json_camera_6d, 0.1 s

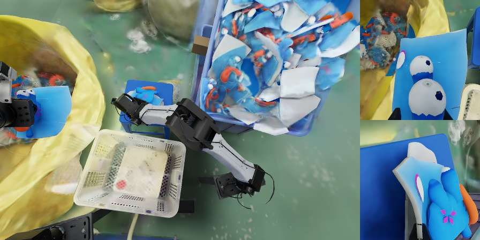R -227 -82 763, -25 -35 90, 40 -89 -23, 3. L -442 -35 406, -37 -22 90, 92 1 39, 40. Camera 1194, 12 -37 -92
{"right": {"position": [-0.227, -0.082, 0.763], "rotation": [-0.883, -0.300, -0.362, 0.398, -0.887, -0.235], "gripper": 0.003}, "left": {"position": [-0.442, -0.035, 0.406], "rotation": [0.098, -0.975, -0.201, 0.922, 0.012, 0.387], "gripper": 0.040}}

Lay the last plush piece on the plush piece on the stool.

{"right": {"position": [-0.232, -0.081, 0.766], "rotation": [-0.873, -0.310, -0.377, 0.416, -0.876, -0.243], "gripper": 0.000}, "left": {"position": [-0.442, -0.034, 0.406], "rotation": [0.100, -0.975, -0.201, 0.922, 0.015, 0.387], "gripper": 0.000}}
